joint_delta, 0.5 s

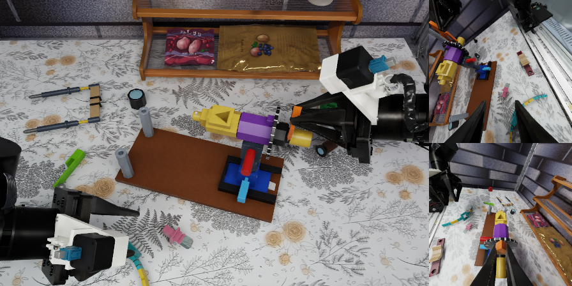R joints 9 65 48 -20 -55 -45, 273 -125 237, 34 87 -35, 94 -28 22, 15. L joints -28 40 30 -35 38 68, 142 113 156, 21 -80 -56, -86 12 -50, 49. Camera -30 4 590, 59 -2 -81, -2 -100 1

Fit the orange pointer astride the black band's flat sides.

R497506488519491499485 L500500500500500500499
